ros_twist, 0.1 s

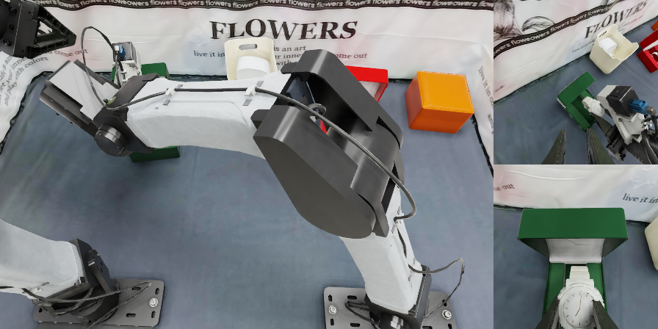R 306 191 120, 74 15 -66, 17 -98 -2, 29. L 314 267 274, 54 -44 -72, -54 -83 11, 22. Camera -84 -15 607, 50 3 -86, 4 -100 -1

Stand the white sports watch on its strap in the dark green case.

right_twist: {linear: {x: 0.009, y: 0.014, z: -0.012}, angular: {x: -0.06, y: 0.04, z: -0.01}}
right_gripper: {position: 0.025}
left_twist: {linear: {x: 0.008, y: 0.018, z: 0.011}, angular: {x: 0.12, y: -0.10, z: 0.05}}
left_gripper: {position: 0.023}
